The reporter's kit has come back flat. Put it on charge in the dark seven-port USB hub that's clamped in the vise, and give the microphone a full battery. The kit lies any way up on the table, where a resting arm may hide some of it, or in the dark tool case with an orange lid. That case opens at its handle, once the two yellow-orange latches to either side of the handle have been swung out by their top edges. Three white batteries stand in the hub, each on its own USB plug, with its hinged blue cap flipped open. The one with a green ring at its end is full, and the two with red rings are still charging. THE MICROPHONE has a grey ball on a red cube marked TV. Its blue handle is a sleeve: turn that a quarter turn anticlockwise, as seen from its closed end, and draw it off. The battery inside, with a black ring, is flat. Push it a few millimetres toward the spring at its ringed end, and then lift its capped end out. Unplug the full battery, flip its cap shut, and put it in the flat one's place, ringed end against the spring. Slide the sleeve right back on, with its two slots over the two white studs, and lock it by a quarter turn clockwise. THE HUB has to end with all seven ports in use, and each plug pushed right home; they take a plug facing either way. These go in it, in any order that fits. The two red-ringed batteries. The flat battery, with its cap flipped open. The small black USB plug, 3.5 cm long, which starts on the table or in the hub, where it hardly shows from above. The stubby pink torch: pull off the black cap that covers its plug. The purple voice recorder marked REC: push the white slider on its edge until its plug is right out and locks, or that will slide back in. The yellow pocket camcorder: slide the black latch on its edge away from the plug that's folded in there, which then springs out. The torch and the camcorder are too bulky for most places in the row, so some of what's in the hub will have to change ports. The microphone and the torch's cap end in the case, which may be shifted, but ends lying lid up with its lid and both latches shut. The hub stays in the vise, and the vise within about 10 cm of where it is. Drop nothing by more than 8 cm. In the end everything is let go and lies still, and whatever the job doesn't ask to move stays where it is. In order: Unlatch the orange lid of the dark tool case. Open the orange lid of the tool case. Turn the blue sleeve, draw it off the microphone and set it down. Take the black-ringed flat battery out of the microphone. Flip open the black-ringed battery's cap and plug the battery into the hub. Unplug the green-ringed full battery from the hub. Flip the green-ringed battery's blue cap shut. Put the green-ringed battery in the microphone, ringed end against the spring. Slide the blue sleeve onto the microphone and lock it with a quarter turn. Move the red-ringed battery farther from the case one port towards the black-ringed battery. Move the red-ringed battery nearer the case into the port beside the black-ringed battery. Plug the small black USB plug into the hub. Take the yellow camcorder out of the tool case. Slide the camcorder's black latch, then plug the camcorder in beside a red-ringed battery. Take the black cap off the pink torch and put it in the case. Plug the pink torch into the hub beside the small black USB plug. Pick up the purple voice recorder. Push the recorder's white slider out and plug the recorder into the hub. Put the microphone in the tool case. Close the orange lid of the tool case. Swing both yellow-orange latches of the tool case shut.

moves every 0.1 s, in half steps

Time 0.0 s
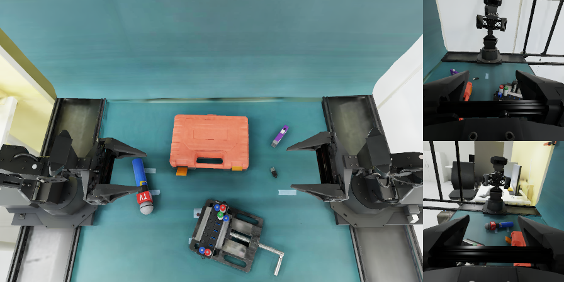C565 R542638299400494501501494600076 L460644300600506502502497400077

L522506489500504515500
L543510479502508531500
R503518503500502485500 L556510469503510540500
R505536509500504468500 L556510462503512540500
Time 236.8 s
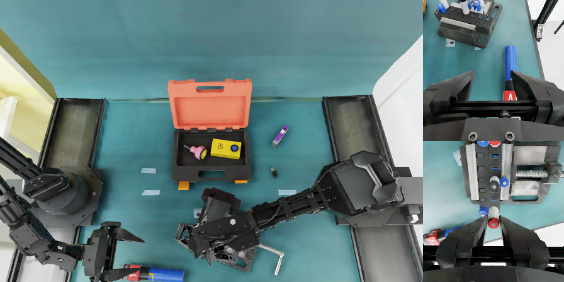C565 R494686264505600502593496465016 L452692257577563502500503400060

R506522502 L522486531502496490500
R504518501 L518488529502496490500
R504516501 L516490526501496492500
R504514501 L513494522501496492500
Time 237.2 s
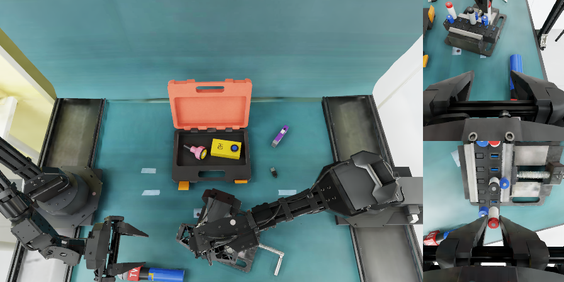C565 R494688264505600501593496465016 L455689261581559503501503400060

R504516501 L511494520500496494500
R504514501 L511496522502496494500
R504514501 L511494522502498494500
R503514503 L508496518
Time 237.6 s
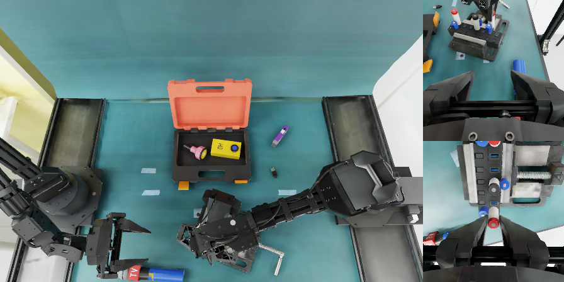C565 R494689264505600501593496465016 L457688263583556503502503400060

R506512502 L506500513
R506510502 L503502510
R503508503 L501504509
R502506501 L501504509
R504508501 L501504509
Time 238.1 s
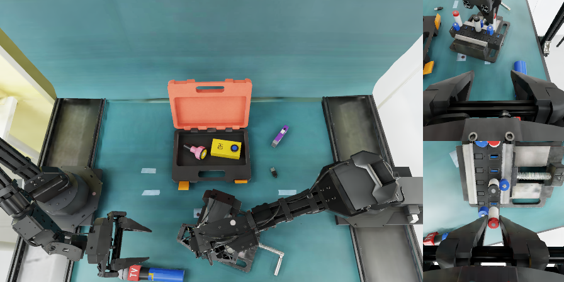C565 R494690264505600502594496465016 L457688263583556504502504400060

R504508501 L500502506
R501506503 L500502504
R502504501
hold
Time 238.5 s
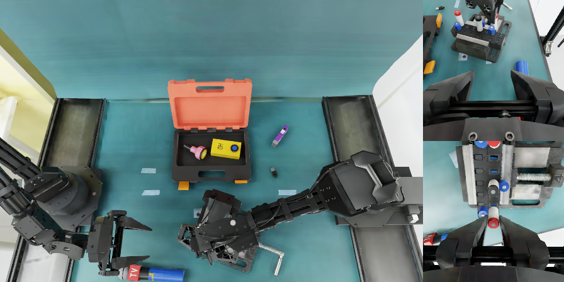C565 R494690264505600502594496465016 L457688264583556504503504400060

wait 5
R499502502
R501504503
R501506503
R501508503
R499508502
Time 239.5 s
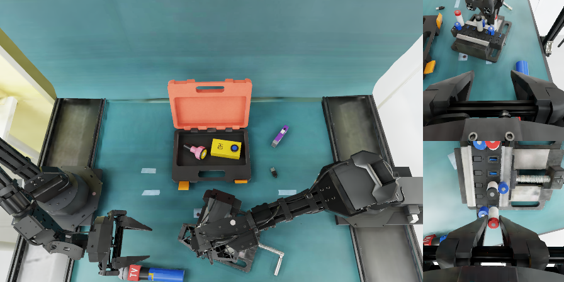C565 R495691264506600502594495466016 L457688264583556504503504400060

R497506501
R499506502
R500508500
R500508500
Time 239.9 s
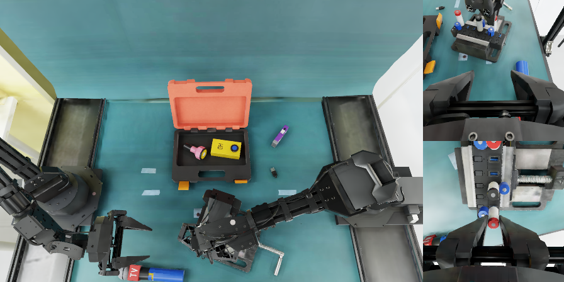C565 R494692264505600502594496466016 L457688264583556504503504400060

R500510500
R502510501
R500508500
R502506501
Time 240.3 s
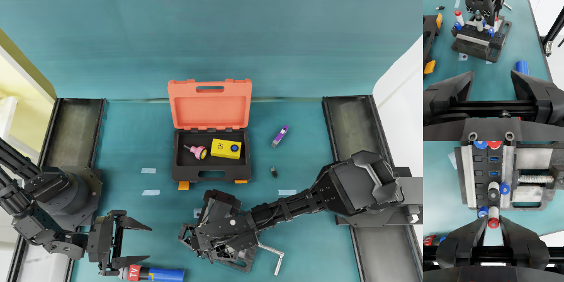C565 R494692264505600502594496466016 L457688264583556504503504400060

R502506501
R502506501
R500504500
R502506501
R502506501
R500504500
R504514501501498498490
R506522502500496496490
R508530501499498493490
R510536502501500492490
R510536502501500492490
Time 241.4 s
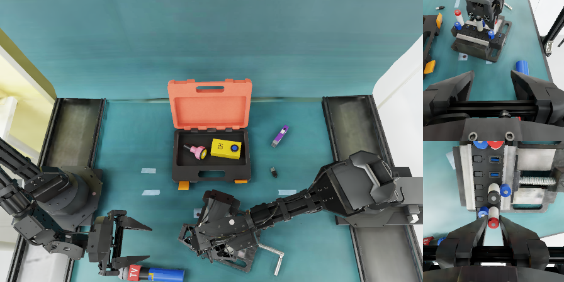C565 R494694264505600501594495467016 L457688264583556504503504400060

R514538502502500490490
R514536502502500490490
R513534501502500490490
R508522501502500494490
R504512500501500496490
R502504501501500498490
R498498499500500500490
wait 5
R501500498500500500518
R501500498500500500518
R500500500500500500515
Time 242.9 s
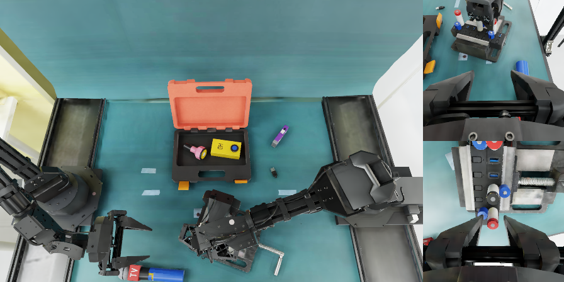C565 R495695265506600501594495467032 L457688264583556504503504400060

hold
hold
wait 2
R498468499
R498438499
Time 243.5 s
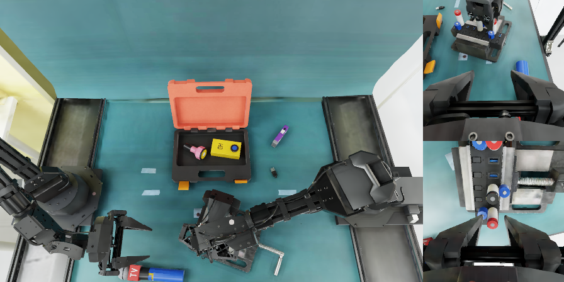C565 R495693265507600501594494467033 L457688264583556504503504400060

R500418522
R505410547
R511424569498500506500
R515444581497502507500
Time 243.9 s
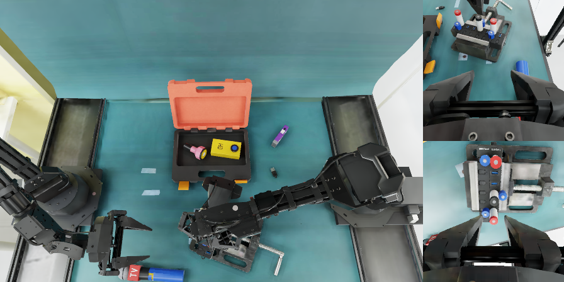C565 R496683272508600501594493467033 L457688264583556504503504400060

R521466575498502506500
R517478550
R516492535
R516500530
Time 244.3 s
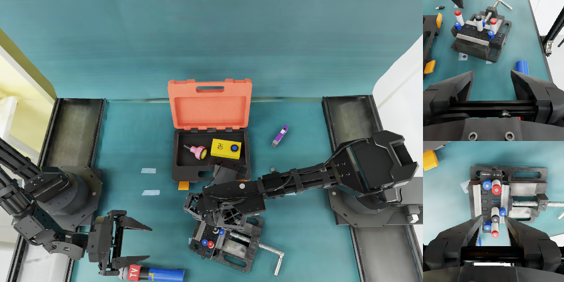C565 R499682281507600501594494467033 L457688264583556504503504400060

R517500528
R514498529
R512496524
R511496520
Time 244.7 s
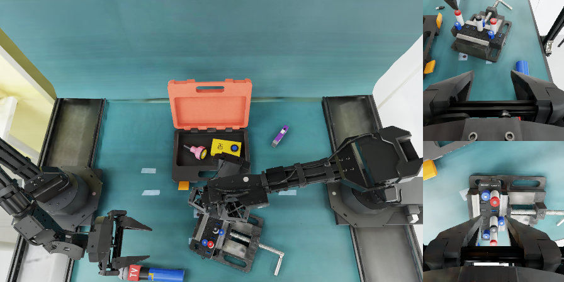C565 R501684285507600501594494467033 L457688264583556504503504400060

R508496516
R508496516
R508494518
R507494516
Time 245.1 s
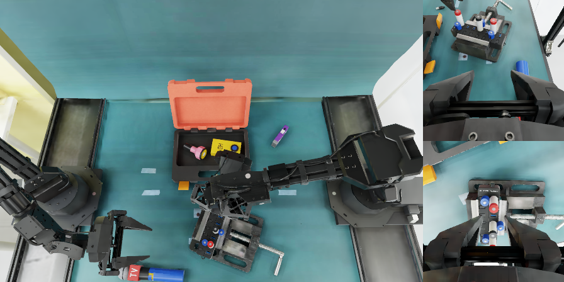C565 R502686288507600501594494467033 L457688264583556504503504400060

R504492512
R503490508
R502490505
R503490503
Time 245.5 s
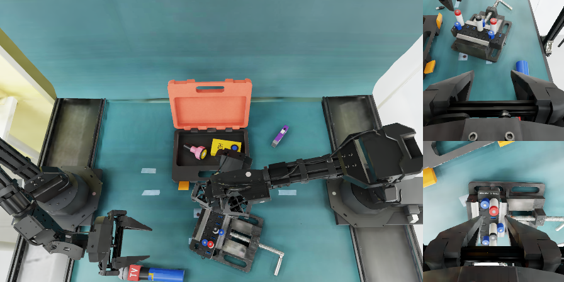C565 R503686288507600501594494467033 L457688264583556504503504400060

R503488503
R501490503
R501496503
hold
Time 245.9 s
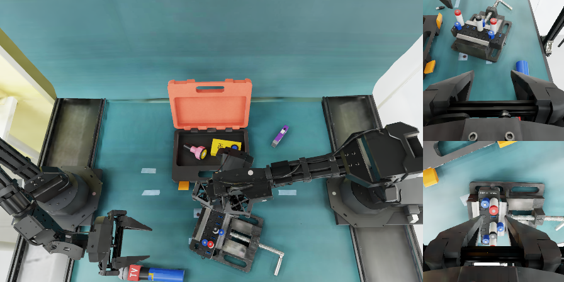C565 R503684289506600501594495467033 L457688264583556504503504400060

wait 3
R499510502
R499522502
R499530502
R500532500
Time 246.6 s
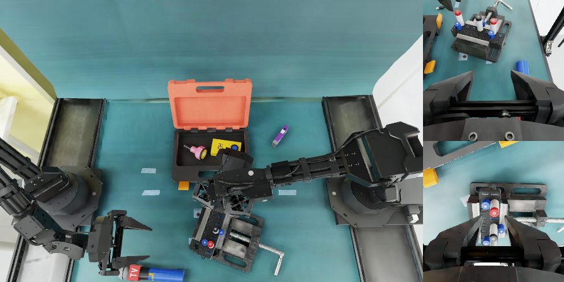C565 R503687289504600501594496467033 L457688264583556504503504400060

R502534501
R502530501
R502530501
R504532501
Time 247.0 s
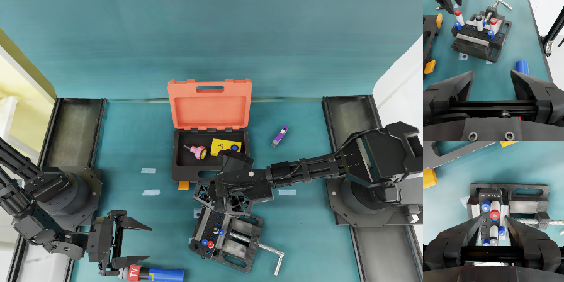C565 R503689289503600500594497467033 L457688264583556504503504400060

R504534501
R502536501
R502536501
R502528501
